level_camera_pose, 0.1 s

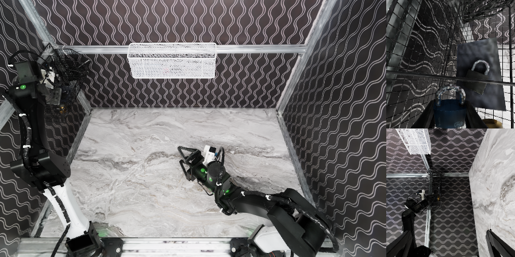R -46 683 412, -72 4 70, 1 100 -4, 92. L -596 562 631, -43 65 63, 89 42 18, 37. Camera 892, 0 78 63, 100 0 0
R488671353428504570501600496092 L351641408457565563589542518037

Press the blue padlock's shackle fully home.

R488671353428504570502600496094 L349641413456559568589542521000
